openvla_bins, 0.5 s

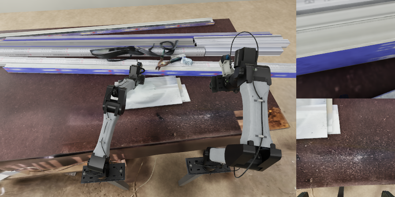R 321 -57 743, -2 6 100, 100 -6 2, 76. L -61 -155 1220, 17 -25 95, 97 18 -13, 0. Camera 970, -1 -53 -84

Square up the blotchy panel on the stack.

128 128 128 128 128 128 211 126 135 67 117 126 129 70
